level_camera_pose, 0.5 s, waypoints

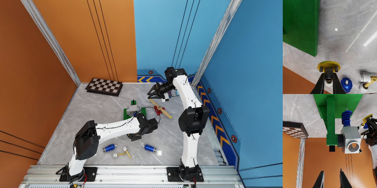R 47 555 451, -80 59 -6, 6 -2 -100, 27. L -77 722 275, -38 89 26, 23 37 -90, 15. Camera 796, -1 77 64, 100 1 0
R512639363420559494506498400027 L481680319462589526523537410015

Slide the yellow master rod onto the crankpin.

R512639363420559494506498400026 L484671321474579556550560438000
